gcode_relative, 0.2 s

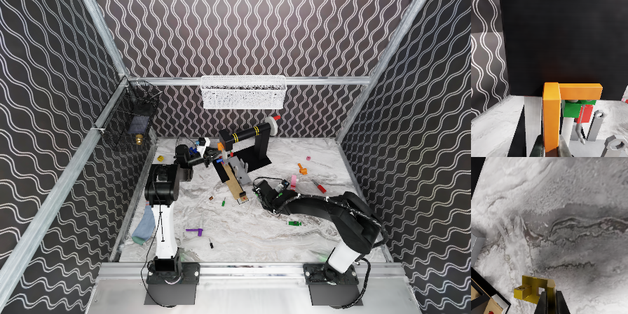R 304 -86 49, 56 -1 -83, -56 -74 -36, 6. L 515 152 152, 44 -90 -1, -90 -44 6, 10. Camera -125 62 900, 63 0 -78, 0 -100 0

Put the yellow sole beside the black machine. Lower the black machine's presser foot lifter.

T1 G91 G1 X-13.9 Y15.7 Z-4.8 A0.5 B-1.7 C0.1 S0.0
T2 G91 G1 X1.4 Y1.0 Z0.4 A-0.2 B-0.1 C0.0 S0.0
